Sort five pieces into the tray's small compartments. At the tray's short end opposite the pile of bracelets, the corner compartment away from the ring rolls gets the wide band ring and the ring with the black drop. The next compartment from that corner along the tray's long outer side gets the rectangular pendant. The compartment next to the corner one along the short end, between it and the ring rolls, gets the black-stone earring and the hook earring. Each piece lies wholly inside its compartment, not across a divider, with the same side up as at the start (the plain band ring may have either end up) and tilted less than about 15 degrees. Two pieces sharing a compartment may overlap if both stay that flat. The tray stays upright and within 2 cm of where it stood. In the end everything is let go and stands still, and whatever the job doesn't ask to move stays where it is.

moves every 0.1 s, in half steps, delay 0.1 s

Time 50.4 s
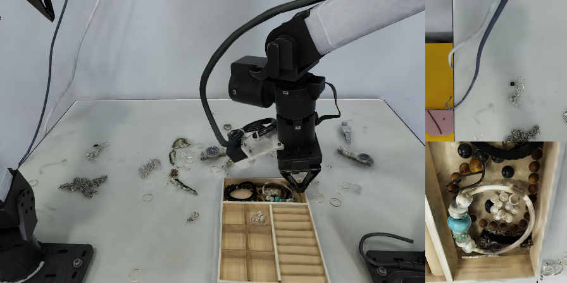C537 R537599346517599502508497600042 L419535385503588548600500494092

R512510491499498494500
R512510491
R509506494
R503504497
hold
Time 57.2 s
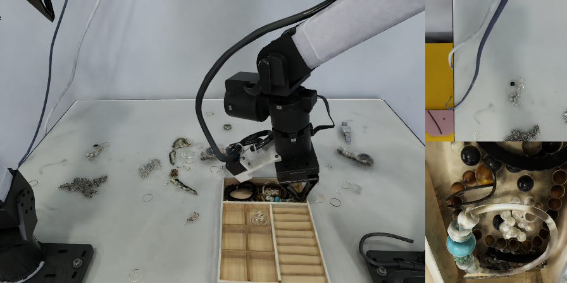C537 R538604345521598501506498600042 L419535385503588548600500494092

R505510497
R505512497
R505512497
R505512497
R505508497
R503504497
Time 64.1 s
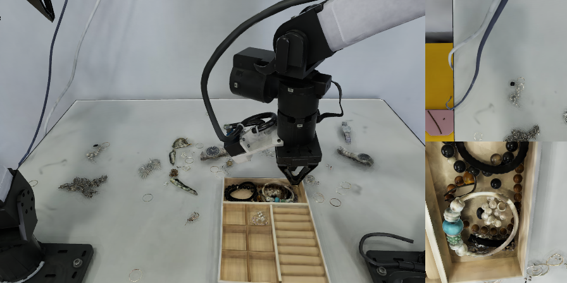C537 R535597347511599509507490599029 L419535385503588548600500494092

R496482501504500507500
R496482501504500507500
R496486501504502507500
R498492500
hold
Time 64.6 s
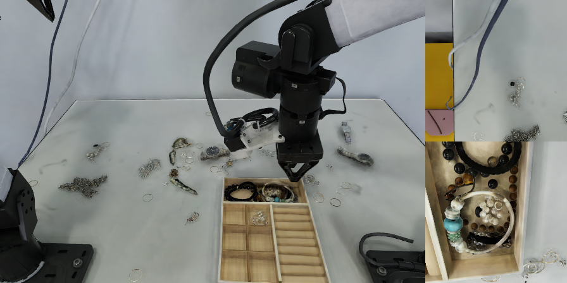C537 R535595347508599511507488599029 L419535385503588548600500494092

hold
hold
R503498512501504504500
R506494525500508508500
R511490547501516522500
R507486566502520534500
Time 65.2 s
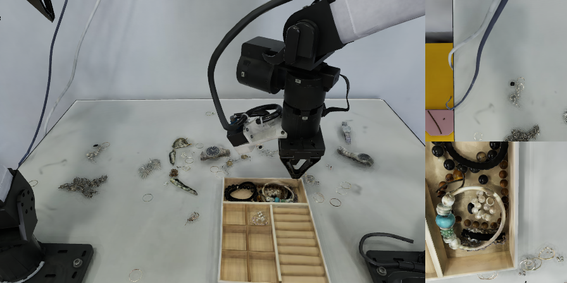C537 R536594350505599511512489599029 L419535385503588548600500494092

R509486574505524546500
R512496569504526550500
R512506561507528556500
R511512555508528558500
R508514552510528559500
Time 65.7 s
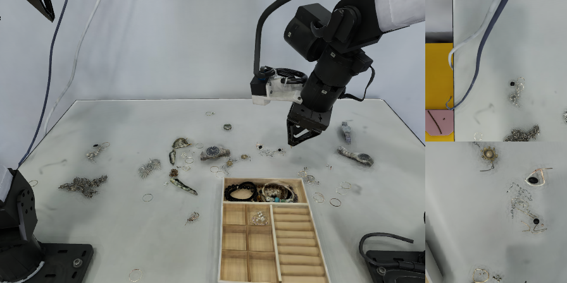C537 R539591369475594525540487591029 L419535385503588548600500494092

R506516550512530559500
R505518548514530558500
R507520548514532558500
R510522551515532556500
R512530553515532554500
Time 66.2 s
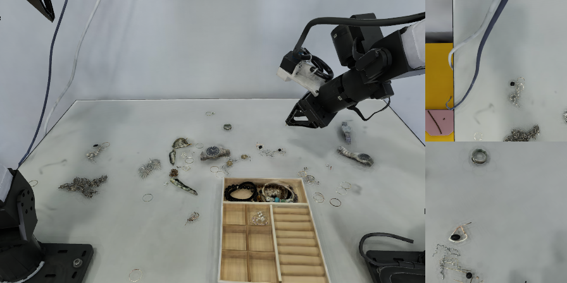C537 R541590387449567554564487576029 L419535385503588548600500494092

R514550552509528547500
R518562551503526540500
R515576536494518528500
R513586520488512517500
R506580501485506508500
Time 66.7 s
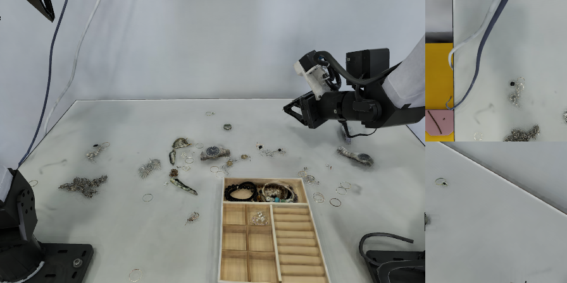C537 R544594403445540573578494562029 L419535385503588548600500494092

R504566491486502503500
R504544489490500502500
R504532489492500502500
R503526487492500502500
R503524487492502502500
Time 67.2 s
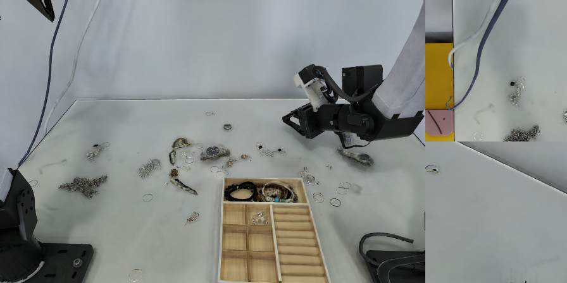C537 R545600404445541573579497561029 L419535385503588548600500494092

R503524487492502500500
R503524487492502500500
R502520491494500499500
R501512496
R501506498
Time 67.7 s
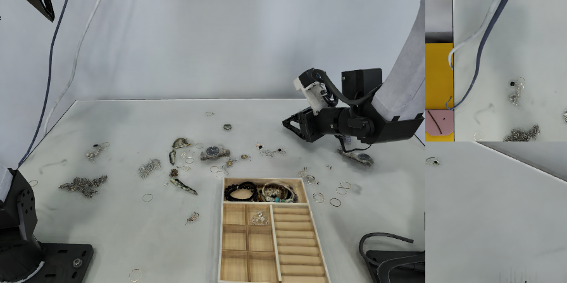C537 R545603403445542572579499561029 L419535385503588548600500494092

hold
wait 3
R500508500
R498516500
R500520498498500500500
R500520498
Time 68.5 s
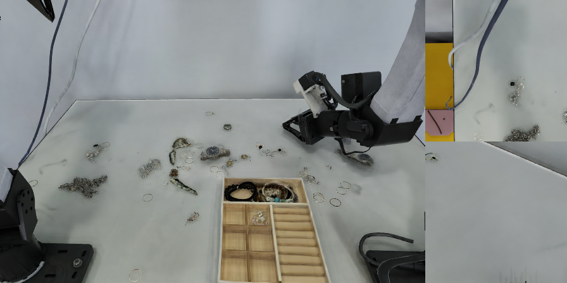C537 R545605403445543572579499561029 L419535385503588548600500494092

R500514498
R500514500
R500510500
R500508500
R498504500
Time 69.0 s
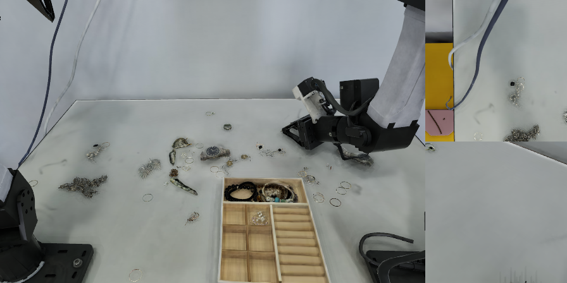C537 R545608402445543572579500561029 L419535385503588548600500494092

R500504498
hold
R500504498
R500504498
R500504498
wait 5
R500506500
R500506500
R500506500
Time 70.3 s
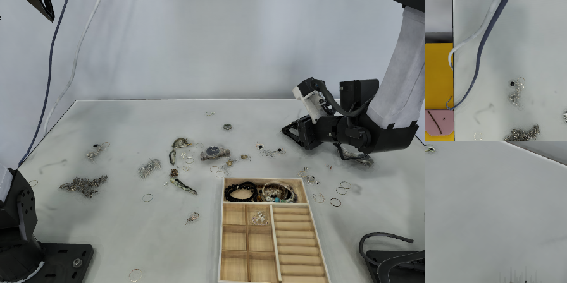C537 R545608403445542572579500561029 L419535385503588548600500494092

R500506498
R501506498498500499514
R502506500498500499506
hold
hold
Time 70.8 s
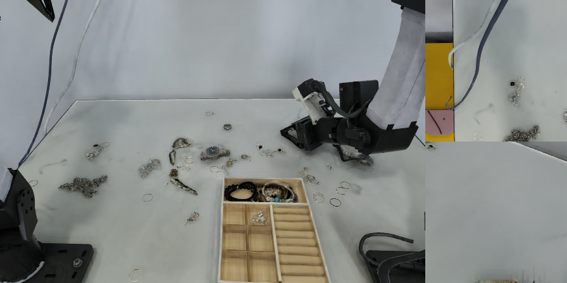C537 R545609402445543571579501561037 L419535385503588548600500494092

hold
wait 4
R499478504504500499500
R499458506506500501500
R500440508510502500500
R498426511515502503500
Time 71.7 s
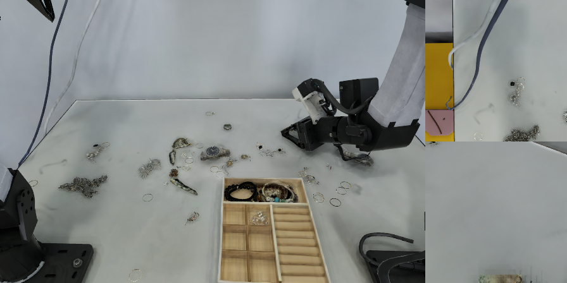C537 R545608401445546570579502561035 L419535385503588548600500494092

R501424514502526491500
R503436514483548481500
R504430524466582477500
R512414549460610477500
R516414560456632486500
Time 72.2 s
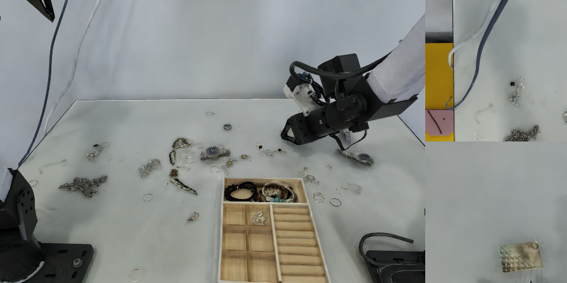C537 R544607395468573560589502545035 L419535385503588548600500494092

R516420566458644496500
R510452559458650512500
R499478549459650526500
R488492544468642540500
R481498542475634551500
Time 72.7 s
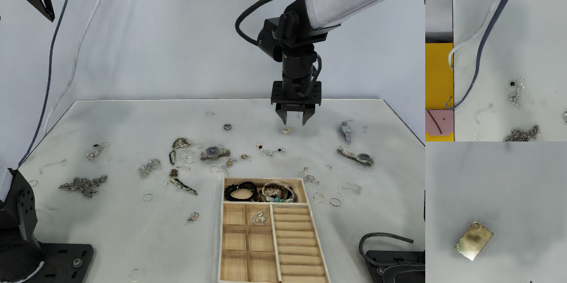C537 R547601397516597519594491467035 L419535385503588548600500494092

R479502534484604547500
R473504525491576541500
R470500521499546529500
R474494519503526520500
R481490523505516513500
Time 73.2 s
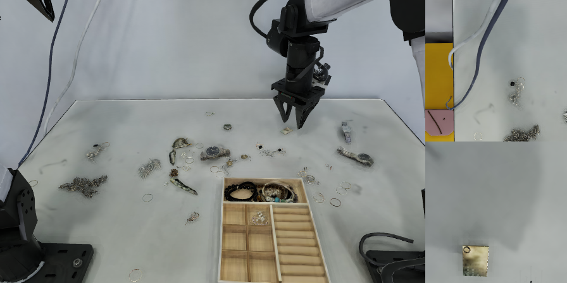C537 R546603399503600500565498424035 L419535385503588548600500494092

R487488524506510509500
R489488523508508508500
R491490523508506506500
R494492518505506505500
R494494516505504503500
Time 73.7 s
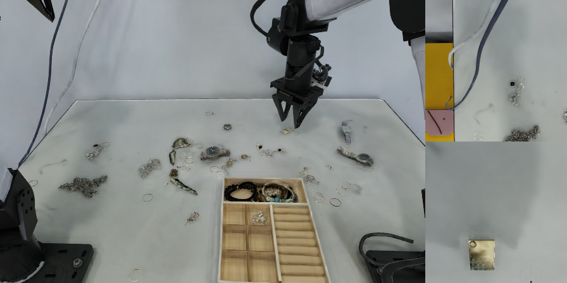C537 R545602400500600500561500421035 L419535385503588548600500494092

R496498511
R499500504
hold
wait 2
R499512506
R498524511
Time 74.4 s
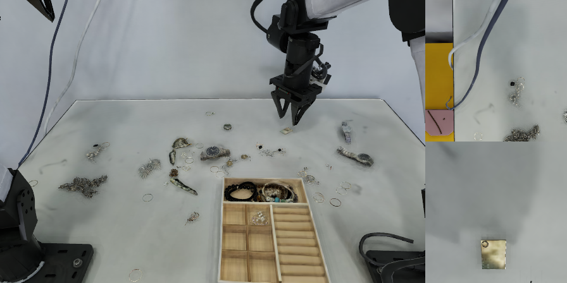C537 R544602401498600502560503420035 L419535385503588548600500494092

R500534508
R500536502
R503530497495500497500
R506530490493500496500
R507530486491500496500
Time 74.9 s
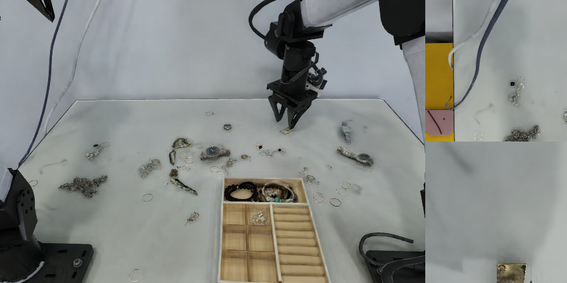C537 R544607404498600503560504420035 L419535385503588548600500494092

R506524484491500496500
R505516488493500497500
R505510488
R506508490
R506506490
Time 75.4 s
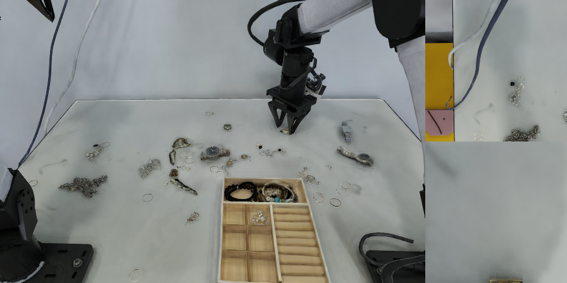C537 R544610403499600500560501420035 L419535385503588548600500494092

R506508490
R504506491
R504506491
R504506491
R504506493
R504506493
R503506493
R504506493
R503506493
R503506493
R503506493
R503506493
R503506493
R503506493
R503504495498498499495
R503502495500498498495
R501502496500498498495
R500502498500498500495
R500502500500498500495
R498502500500498500495
